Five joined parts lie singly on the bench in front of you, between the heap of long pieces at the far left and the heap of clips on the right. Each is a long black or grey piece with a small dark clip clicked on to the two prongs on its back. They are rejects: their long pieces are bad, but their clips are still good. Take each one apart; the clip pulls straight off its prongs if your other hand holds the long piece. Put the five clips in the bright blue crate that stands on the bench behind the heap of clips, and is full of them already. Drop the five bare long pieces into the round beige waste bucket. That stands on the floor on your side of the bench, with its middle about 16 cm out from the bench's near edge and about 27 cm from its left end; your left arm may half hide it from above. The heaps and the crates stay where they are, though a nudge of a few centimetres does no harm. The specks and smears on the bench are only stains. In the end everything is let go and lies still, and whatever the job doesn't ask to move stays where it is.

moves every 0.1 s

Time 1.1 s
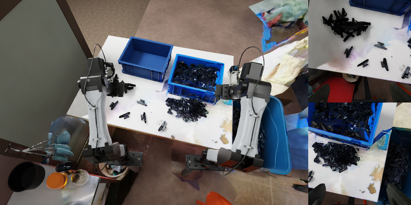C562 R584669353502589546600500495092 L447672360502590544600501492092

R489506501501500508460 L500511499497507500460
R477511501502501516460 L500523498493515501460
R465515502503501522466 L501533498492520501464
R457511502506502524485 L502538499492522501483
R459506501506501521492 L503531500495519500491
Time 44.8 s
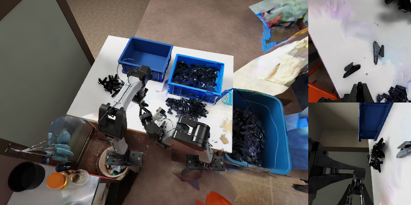C562 R479709357464502593502600499013 L474711366486599505547503588010

R488500476 L510500515
R485501470 L513500519
R500491473498498495490 L505502515
R515481479496496490490 L494507508498499498491
R530470495496495491490 L483507496498499498491
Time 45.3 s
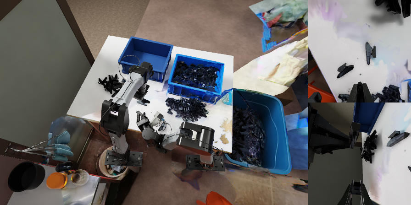C562 R477710348459512590516599495013 L476710371487599506547501588010

R534465509497494496490 L475508487498499498491
R535478519497493494490 L471508478498500498491
R525492513497494494490 L479503481
R522492511497492494490 L480501481
R524492514497490492490 L478504479499501497491
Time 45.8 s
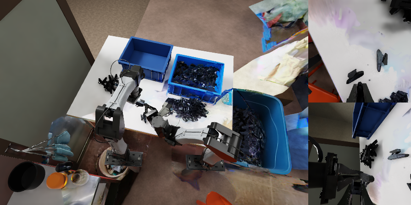C562 R489702356456521587525596489013 L466712365488599504546502589010

R530487520497490491490 L472506474498500497491
R520488512499491494490 L479505480
R516486511499490494490 L481504480
R517483514498489493490 L479506478499501497491
R524475522499490493490 L474507474498500497491
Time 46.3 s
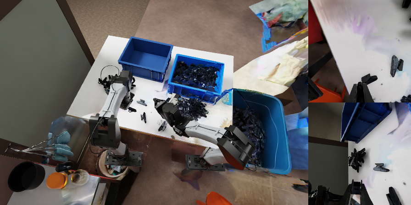C562 R502703366455537581540590482013 L456713357489599502545503589010

R513469516503491498490 L481505481
R512471515503489497490 L482506481499502498491
R516478517501489494490 L479507478499502497491
R524476523501490492490 L474508474499501497491
R514475516503490495490 L482506481
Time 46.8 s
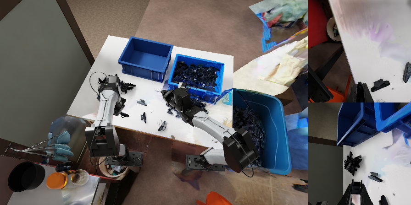C562 R513698375453544576549585481013 L446713349491600502543502590010

R513479517503489494490 L483506481500503498491
R517487519500489493490 L481508479499502497491
R524489526499490491490 L475508475499501497491
R515490519501491493490 L483507480499502498491
R514490519502490493490 L484507480499503498491
